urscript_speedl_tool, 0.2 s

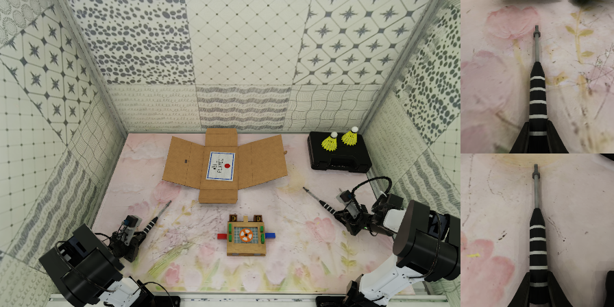R 408 865 412, -44 71 55, 78 0 63, 17. L -325 866 335, 39 61 69, 87 0 -49, 17. Camera 882, 0 77 64, 100 0 0

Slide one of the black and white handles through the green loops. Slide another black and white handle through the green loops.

speedl(in_tool([0.015, -0.188, -0.096, 0.78, -0.23, 0.00]), a=5) # right
rq_move(255) # right
speedl(in_tool([0.054, 0.189, -0.087, -0.73, -0.20, -0.20]), a=5) # left
rq_move(255) # left
